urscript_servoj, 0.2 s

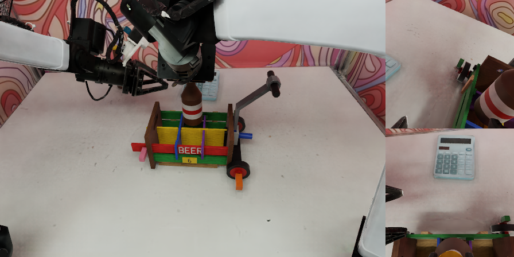R joints 53 102 94 -49 39 47, 349 -19 223, 76 -5 -65, -9 -100 -3, 21. L joints -13 112 75 -7 61 23, 418 59 155, 14 -94 -32, -93 -24 28, 65. Camera -127 -34 495, 74 2 -68, 0 -100 -3
servoj([0.9269, 1.7818, 1.6464, -0.8523, 0.6825, 0.8162]) # right
rq_move(200) # right
servoj([-0.2252, 1.9468, 1.3177, -0.1234, 1.0714, 0.3982]) # left
rq_move(81) # left

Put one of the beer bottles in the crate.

servoj([0.9117, 1.7783, 1.6234, -0.8249, 0.6609, 0.8116]) # right
rq_move(255) # right
rq_move(78) # left
